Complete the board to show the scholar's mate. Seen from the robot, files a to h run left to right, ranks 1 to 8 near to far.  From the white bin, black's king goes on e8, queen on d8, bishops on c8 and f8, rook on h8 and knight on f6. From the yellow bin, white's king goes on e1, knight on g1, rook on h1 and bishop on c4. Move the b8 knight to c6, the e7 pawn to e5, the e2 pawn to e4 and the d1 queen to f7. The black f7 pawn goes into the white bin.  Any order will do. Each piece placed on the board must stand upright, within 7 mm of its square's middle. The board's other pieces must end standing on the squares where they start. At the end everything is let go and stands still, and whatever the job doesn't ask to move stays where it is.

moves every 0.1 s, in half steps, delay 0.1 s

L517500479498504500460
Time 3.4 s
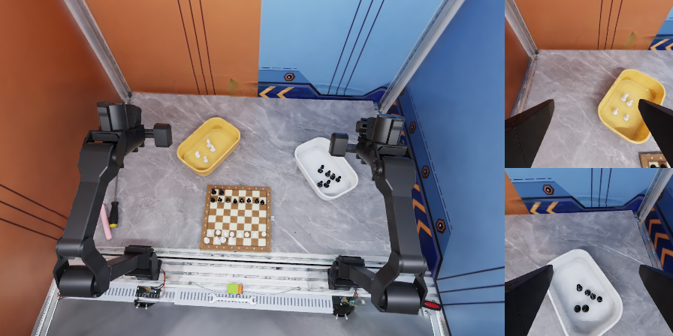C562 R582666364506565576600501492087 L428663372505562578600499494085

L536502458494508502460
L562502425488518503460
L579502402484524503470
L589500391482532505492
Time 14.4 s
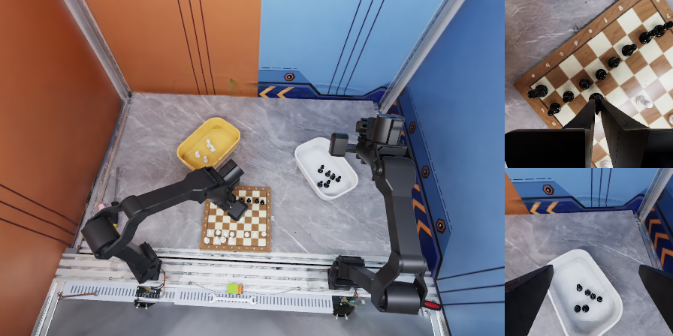C562 R582666364506565576600501492087 L484719335518596520577499436004

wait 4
L500512500
L500522500
L500528500
L500528500
L500524500
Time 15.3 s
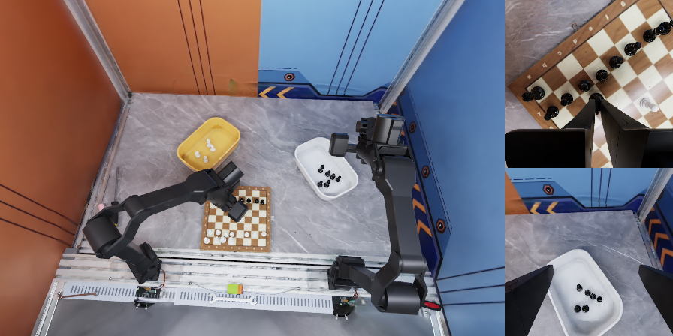C562 R582666364506565576600501492087 L484724335518596520577499436004

L500520500
L500512500
L500506500
L498504500500502502514
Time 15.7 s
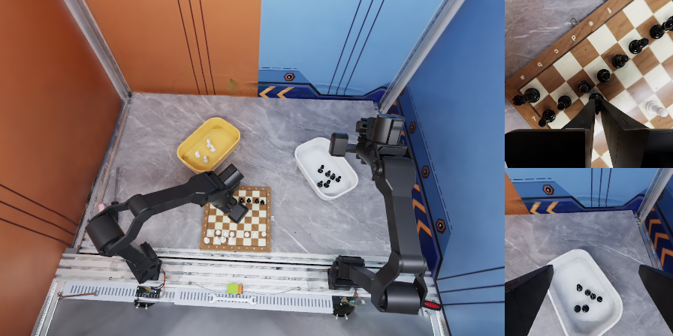C562 R582666364506565576600501492087 L484726335518596520577499436004

L500504498500502502513
L500504500500500500511
hold
hold
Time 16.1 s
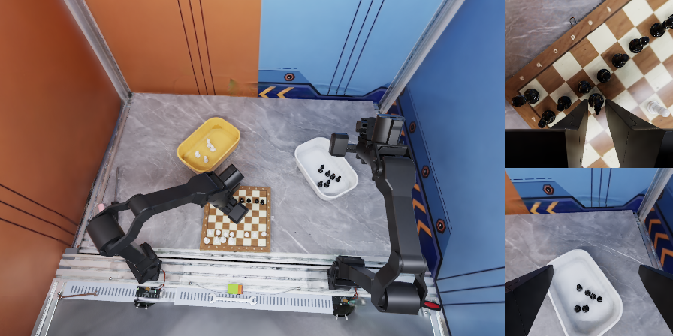C562 R582666364506565576600501492087 L484727335518596520576500435016

hold
hold
L500476498
L498452498
L485422523500492500500
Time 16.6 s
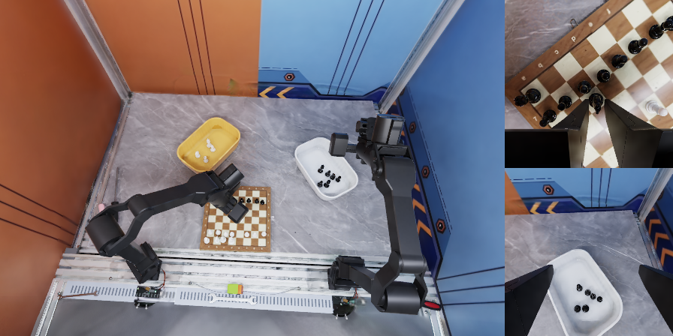C562 R582666364506565576600501492087 L484722335517596520576500435016

L470406544500486500500
L454422578502480500507
L443450597502478500507
L433478611500474500505
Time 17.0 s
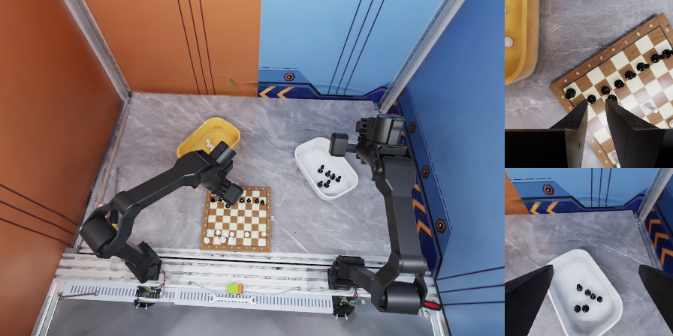C562 R582666364506565576600501492087 L476708349514596523584500446022

L434492613500472500500
L436510613500472500500
L440522613502474500500
L457548596500480500500
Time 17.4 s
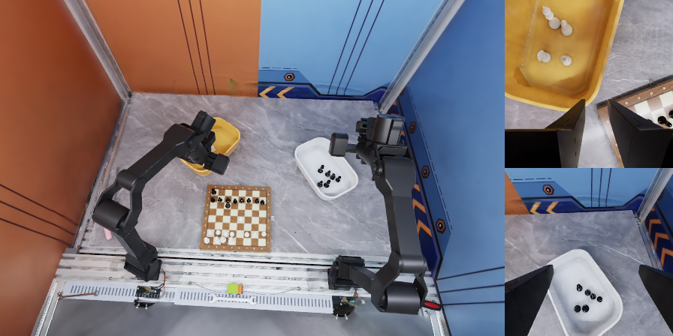C562 R582666364506565576600501492087 L463709372510596525593500463022

L472566581500484500500
L490564549500492500500
L499552526
L502526508
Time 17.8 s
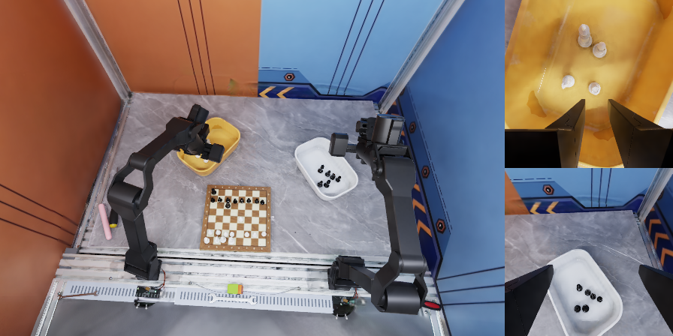C562 R582666364506565576600501492087 L460721383508596525595500469022

L500508504
hold
hold
L502508504
L502520506
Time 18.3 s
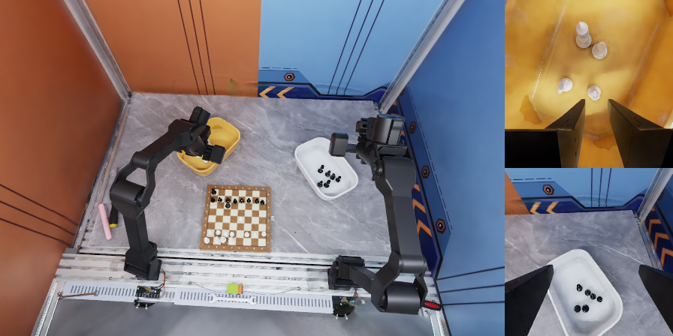C562 R582666364506565576600501492087 L460723383508596525595500469022

L502524504
L502524504
L502518506
L500516504
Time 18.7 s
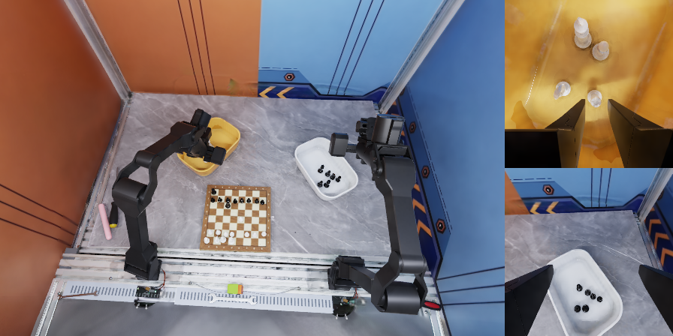C562 R582666364506565576600501492087 L461728384508596525595500469022

L500512504
L502506502
L500504500500498500483
L500502502500498500483
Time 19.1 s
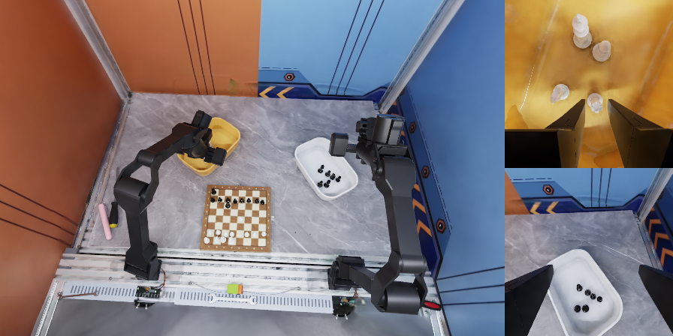C562 R582666364506565576600501492087 L461729384508596525595500469011

L500500502500500500494
hold
hold
hold
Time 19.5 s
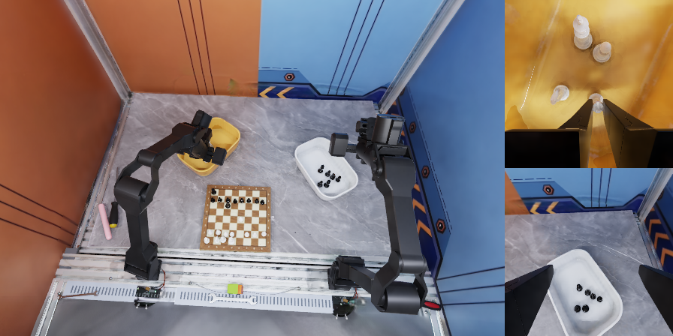C562 R582666364506565576600501492087 L461729385508596525595500470008

L498472498
L498446498
L509406484502510500500
L520380467502520500500
L545396432502528500500
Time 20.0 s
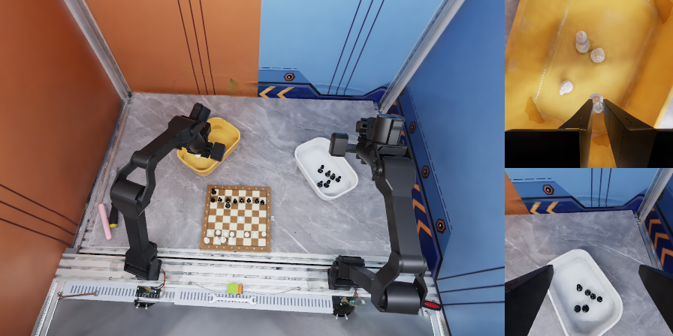C562 R582666364506565576600501492087 L462713382509596525593500464008

L561424405500532500500
L574464386498538500500
L578482382500542500500
L578496382500544500500
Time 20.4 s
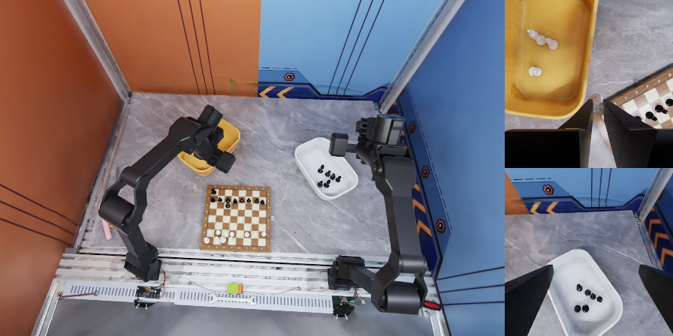C562 R582666364506565576600501492087 L476703361516596522581500442008

L580500380500546500500
L580502380500546500500
L580500380500546500500
L580500380500544500500
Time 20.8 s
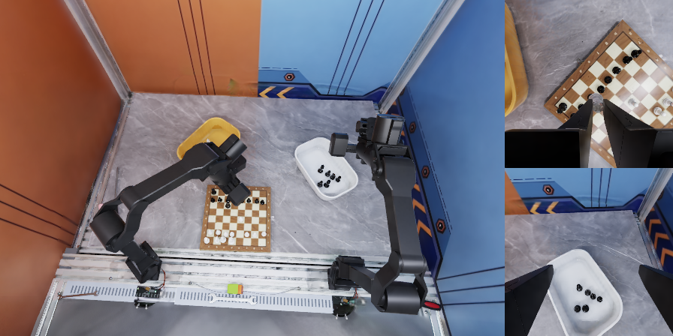C562 R582666364506565576600501492087 L492702337522596516558500419008

L578500380500542500500
L578510380500540500500
L580518382500536500500
L567548401500530500500
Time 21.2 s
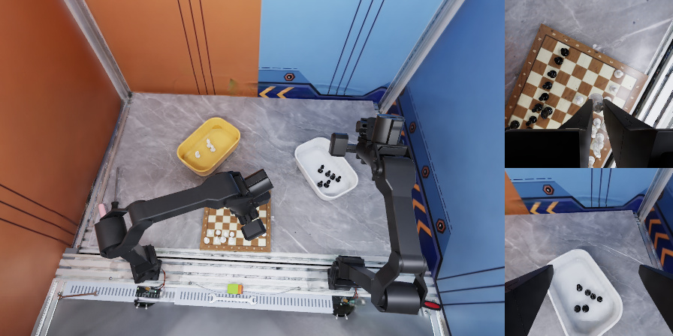C562 R582666364506565576600501492087 L508704312525596508533500406008

L556574419500526500500
L530576458500514500500
L511562485500506500500
L502532502
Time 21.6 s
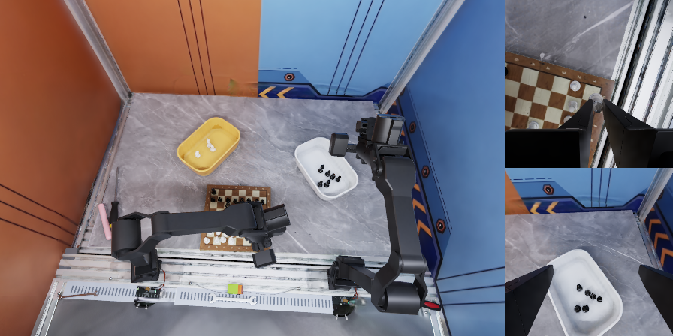C562 R582666364506565576600501492087 L515718302526596505522500402008

L500512500
hold
hold
L502510500
L502520500
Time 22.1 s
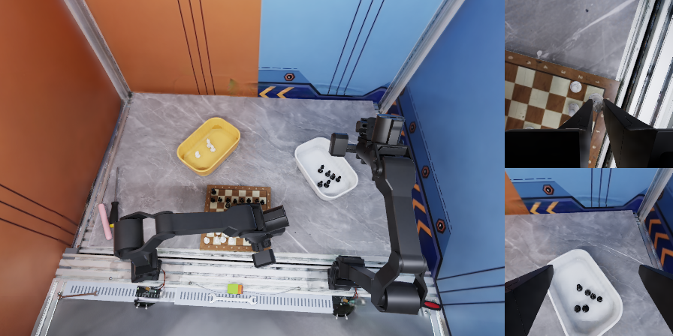C562 R582666364506565576600501492087 L515720302526596506522500402008

L500526500
L500526500
L502522500
L502518500
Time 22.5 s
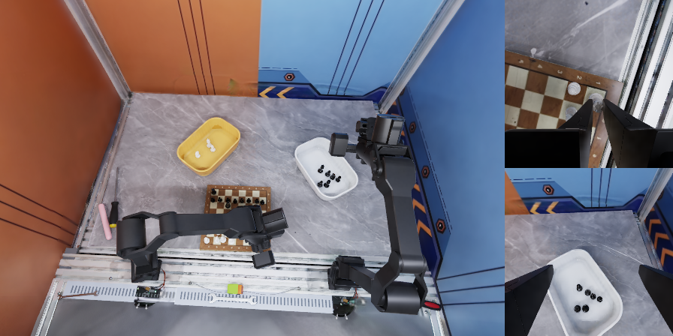C562 R582666364506565576600501492087 L515725302526596506522500402008

L500512500
L500508502
L500504502502502500512
L500502500502502500512
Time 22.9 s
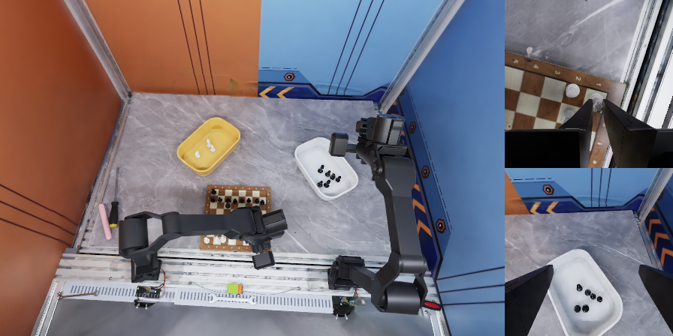C562 R582666364506565576600501492087 L515726302527596506522500402010

L498504500500500500509
hold
hold
hold
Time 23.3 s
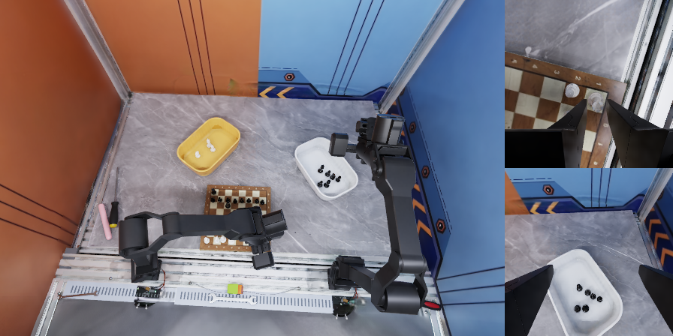C562 R582666364506565576600501492087 L515727302526596506521500402019

hold
L498470502
L498442500500498500500
L480416535500488500500
L457408568500478500500
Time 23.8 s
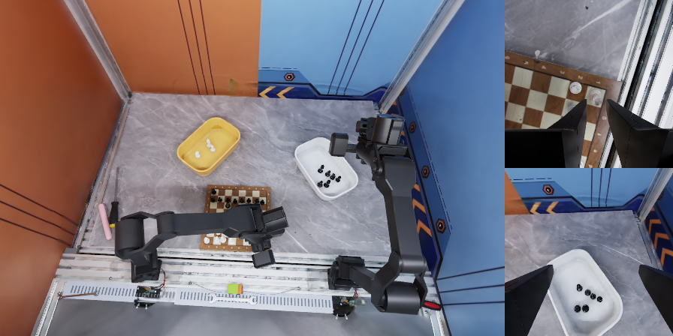C562 R582666364506565576600501492087 L514717303526596506523500403019

L441432603500470500505
L432462616500466500505
L428486626500462500500
L428494628500460500500
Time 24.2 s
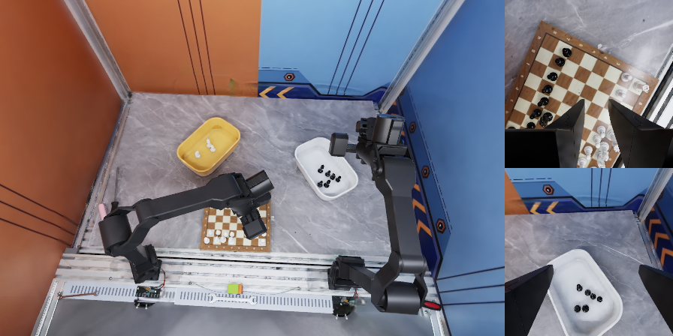C562 R582666364506565576600501492087 L501707327524596513546500411023

L428498628500460500500
L428498626500458500500
L426496626500456500500
L426498628500456500500
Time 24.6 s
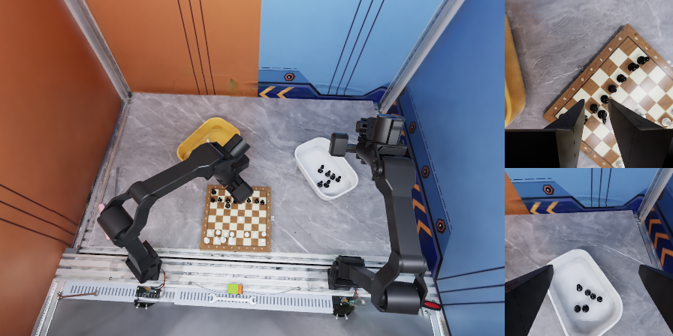C562 R582666364506565576600501492087 L487707352519596519570500428023

L426498628500456500500
L428496628502458498500
L428500626502462498500
L428506628500464500500
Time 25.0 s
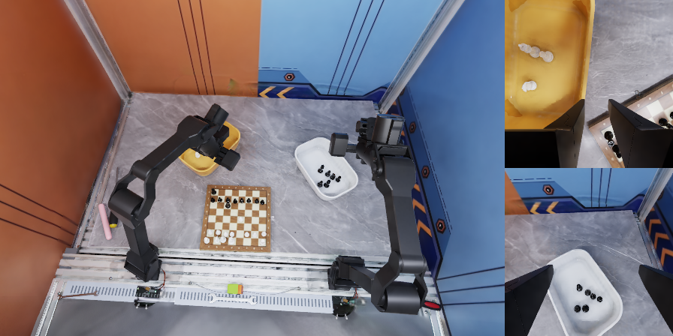C562 R582666364506565576600501492087 L473707378514596524587500452023

L438522621500470500500
L446538613500474500500
L472550573500484500500
L492552538500492500500
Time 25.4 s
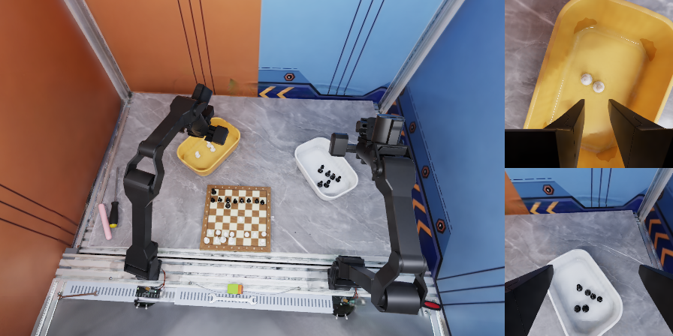C562 R582666364506565576600501492087 L462715399508596526595500468023

L503532512
L500512506
L500500500
hold
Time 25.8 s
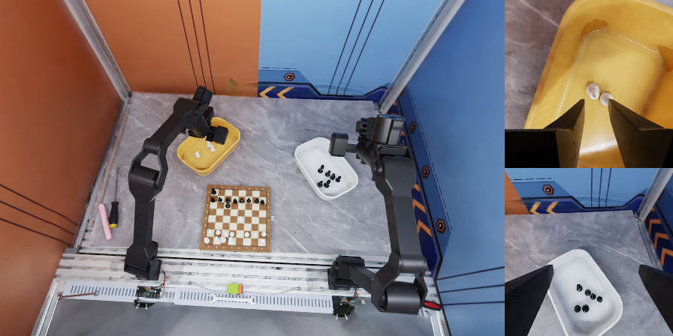C562 R582666364506565576600501492087 L462719401508596526595500469023

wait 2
L500510504
L502520506
L502524508
L502524508
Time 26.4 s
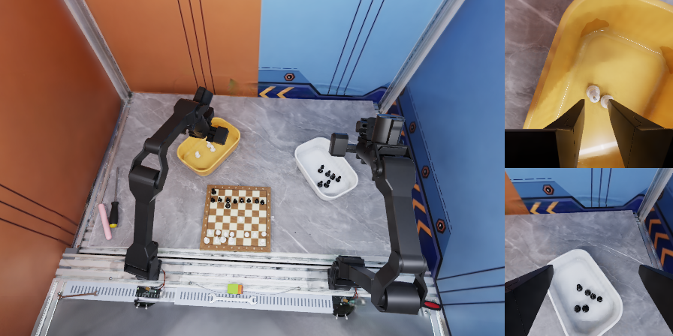C562 R582666364506565576600501492087 L463722402508596526595500469023

L502518506
L500516504
L500512502
L500506502
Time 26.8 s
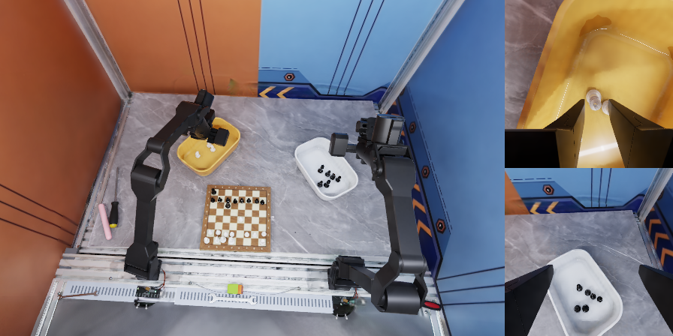C562 R582666364506565576600501492087 L463725402508596526595500469023

L502504500500500500483
L500504502500498500483
L500502500500500500493
hold
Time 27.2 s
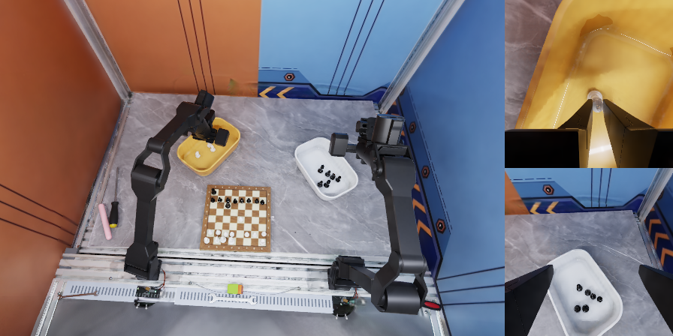C562 R582666364506565576600501492087 L463725403508596526595500470009

hold
hold
L500474498
L498444498
L505404478500508500500
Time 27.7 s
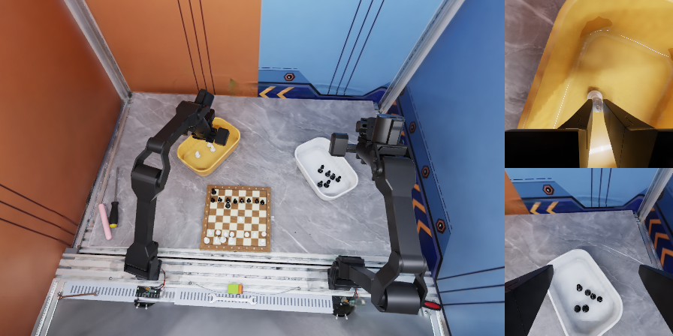C562 R582666364506565576600501492087 L463721402508597525595500470009

L512380457500516500500
L528400419502526500500
L539430388502530500500
L546468370500534500500
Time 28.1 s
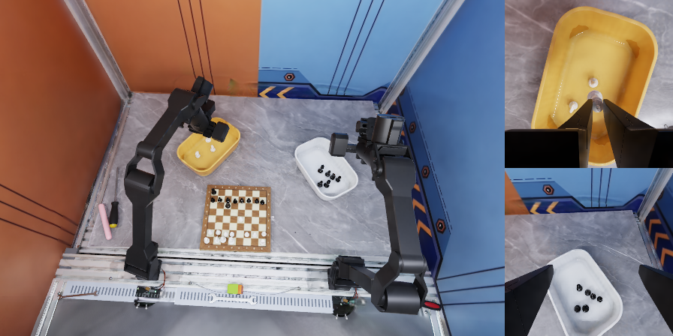C562 R582666364506565576600501492087 L467701388512596524590500455009

L547490365500534500500
L547500361500538500500
L547502363500540500500
L547500363500540500500
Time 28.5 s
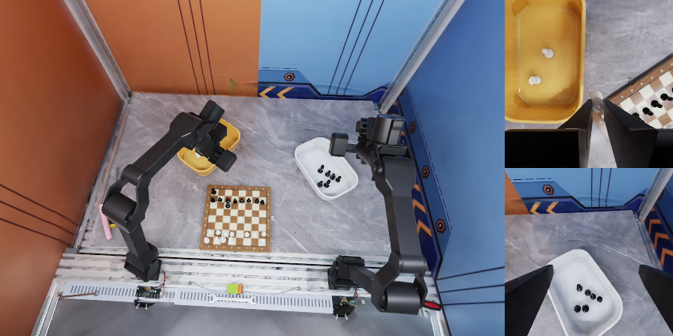C562 R582666364506565576600501492087 L477699360517596520575500434009

L547500361500538500500
L547502361500538500500
L547502361500538500500
L547504361500534500500
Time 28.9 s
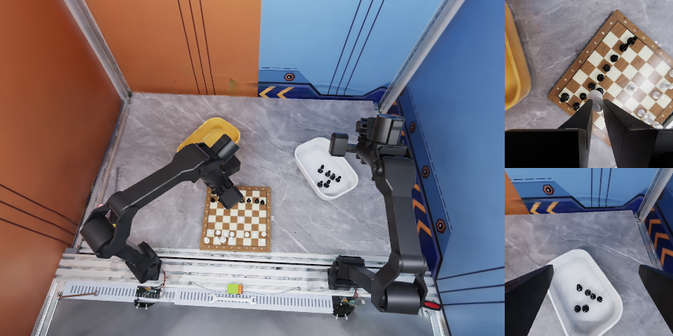C562 R582666364506565576600501492087 L486700332522596514554500416009

L547506361500532498500
L544526372500526498500
L540542384500522500500
L525554431500514500500
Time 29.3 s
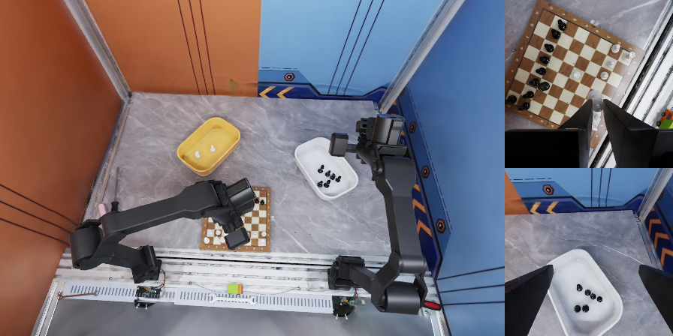C562 R582666364506565576600501492087 L495704306525596510537500407009

L511554471500508500500
L502532496
L502508498
hold
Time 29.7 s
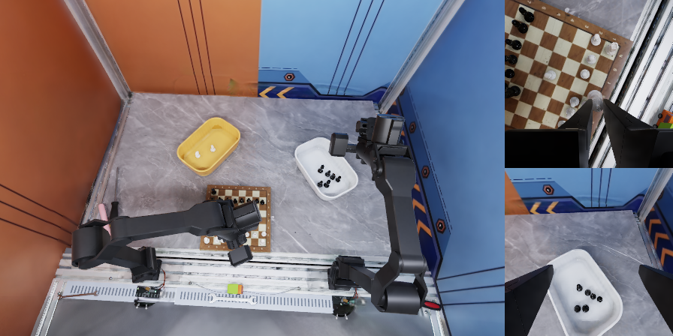C562 R582666364506565576600501492087 L496711302525597509534500406009

hold
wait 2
L500514500
L500528500
L500538500
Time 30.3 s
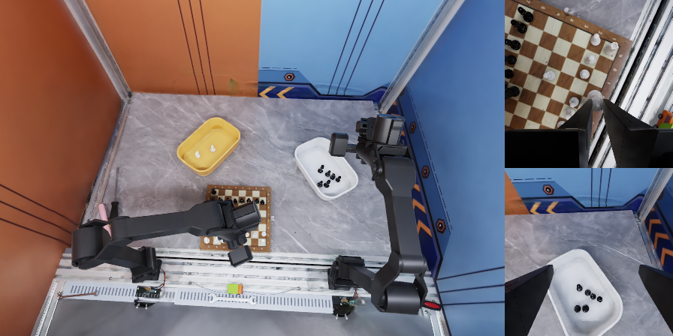C562 R582666364506565576600501492087 L496713303525596509534500406009

L500536502
L500532502
L500530500
L500524500
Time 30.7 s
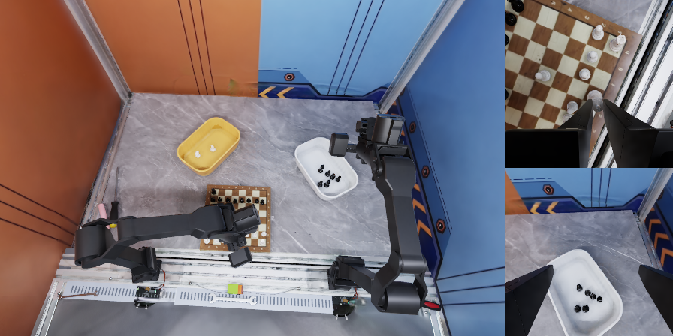C562 R582666364506565576600501492087 L496720303525596509534500406009

L500518500
L500510500
L500506500
L500504500500500498513
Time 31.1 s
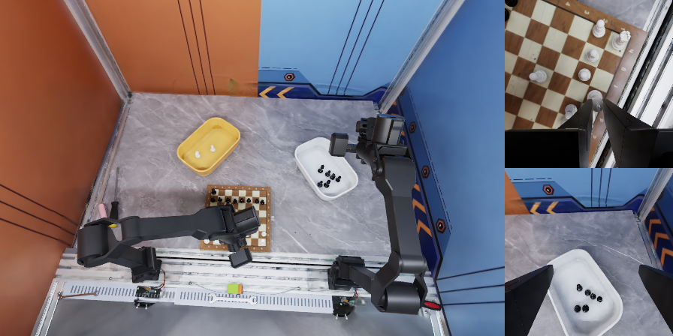C562 R582666364506565576600501492087 L496722303525596509534500406009

L498506500500500500513
L498504500500500500508
hold
hold
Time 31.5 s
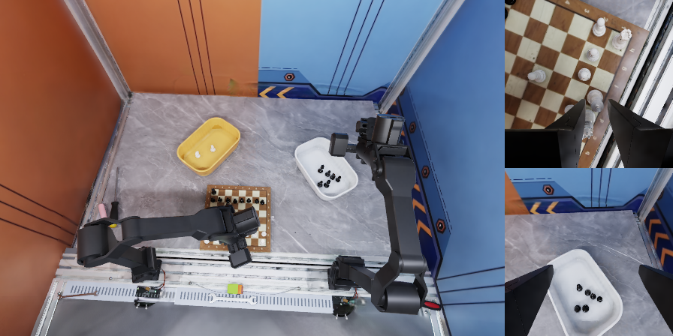C562 R582666364506565576600501492087 L496723303525596509534500406020

hold
hold
L500474500
L498448500500498500500
L489420529500488500500
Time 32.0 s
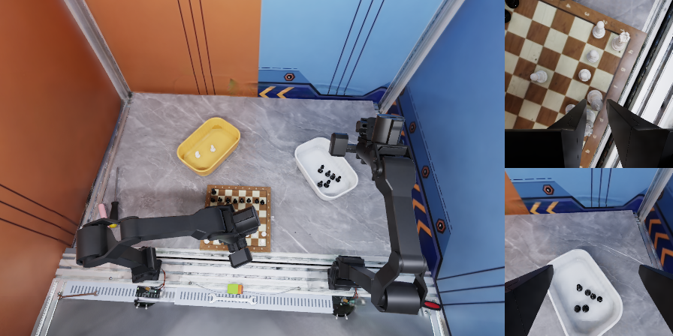C562 R582666364506565576600501492087 L496718303525596509534500406020

L475408557500480500500
L465426596502474500500
L456454616500472500500
L454480626500468500500
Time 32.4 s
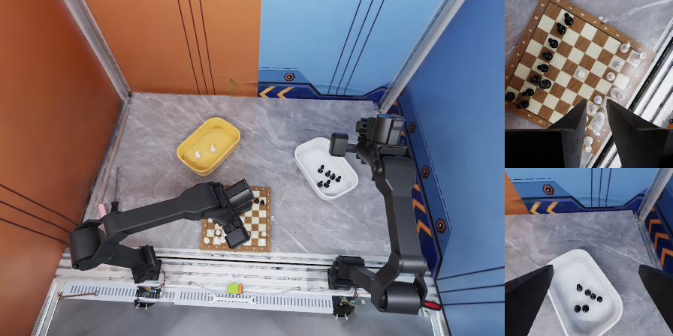C562 R582666364506565576600501492087 L490704320523596514549500413020

L454490626500464500500
L454496628500462500500
L454498628500460500500
L452498629500460500500
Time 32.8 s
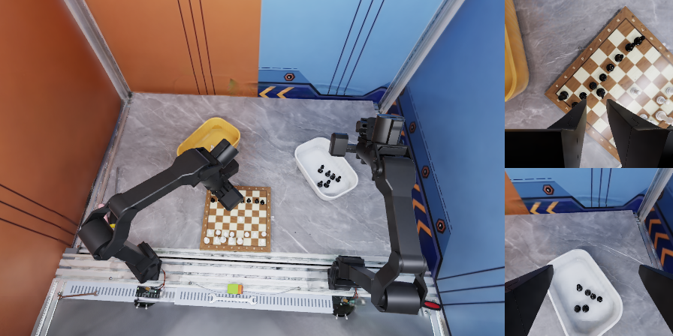C562 R582666364506565576600501492087 L480703346519596519570500429020

L454498628500460500500
L452500631502462500500
L452502629500462498500
L458516626500466498500
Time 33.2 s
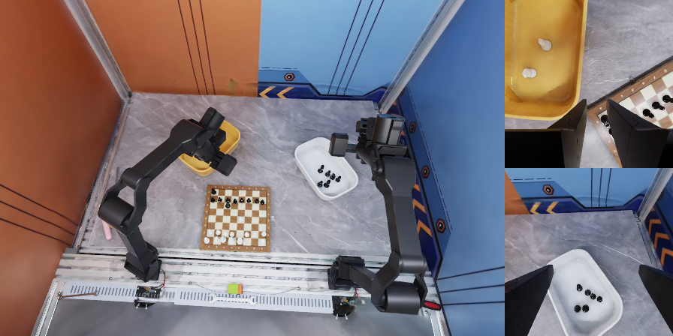C562 R582666364506565576600501492087 L472704372514596524586500450020

L462532624500468500500
L475560603500474500500
L486580583500478500500
L496574550500488500500
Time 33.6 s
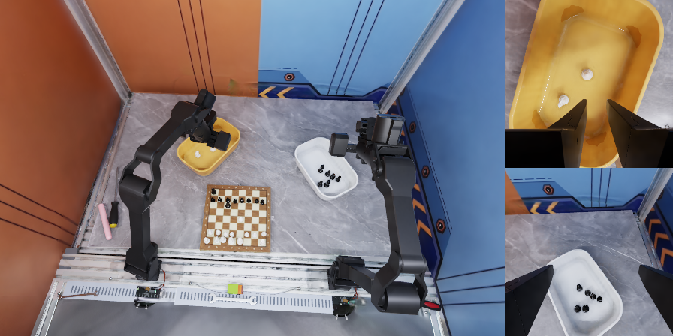C562 R582666364506565576600501492087 L466715393509596525595499467020

L501560528
L500530510
L500512502
hold
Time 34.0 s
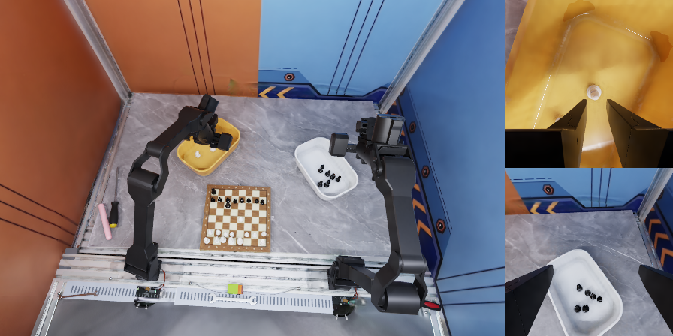C562 R582666364506565576600501492087 L466723396509596525595499469020

hold
L500508502
L500518506
L502524508
L502526506
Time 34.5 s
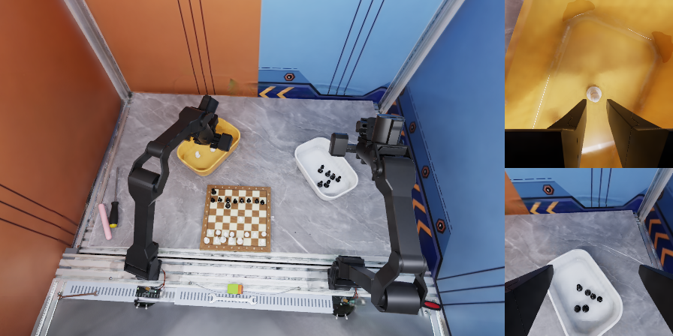C562 R582666364506565576600501492087 L467725397509596525595499469020

L500520504
L500516504
L502512502
L500508502
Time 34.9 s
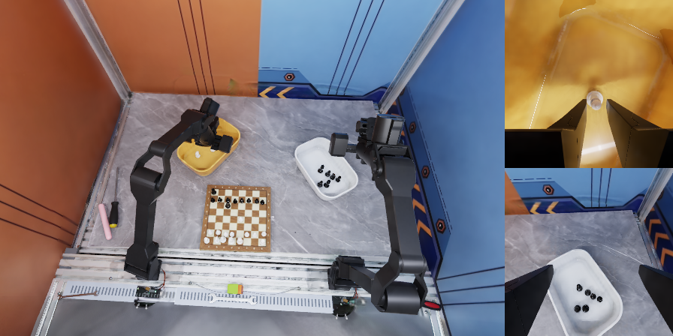C562 R582666364506565576600501492087 L467728397509596525595499469020

L500504502500498500486
L500502502500498500486
hold
hold
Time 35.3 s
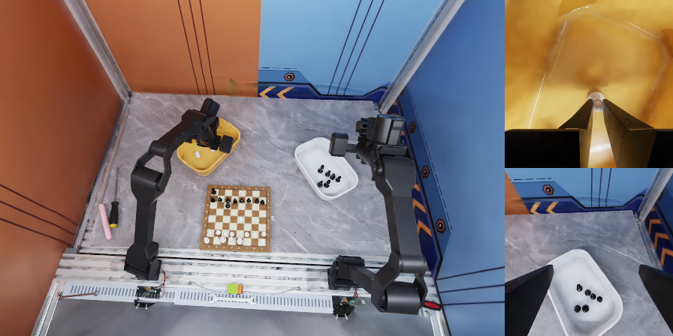C562 R582666364506565576600501492087 L467729397509596525595499470008

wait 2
L498476500
L498450500
L501414482502508500500
L506390464502514500500
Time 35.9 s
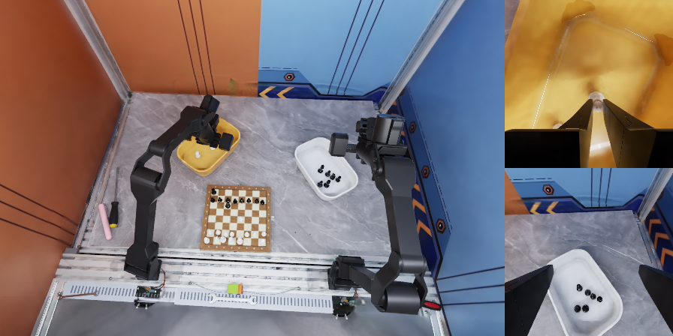C562 R582666364506565576600501492087 L467721397509596525595500469008

L516404427500522500500
L523428397500526500500
L530464378500528502500
L530484374500530502500
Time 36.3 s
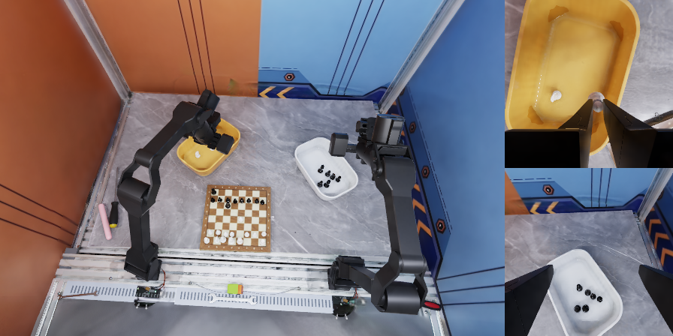C562 R582666364506565576600501492087 L471704379513596524588500453008

L530498370500532500500
L530502370500534500500
L532504368500534500500
L532506368500532500500
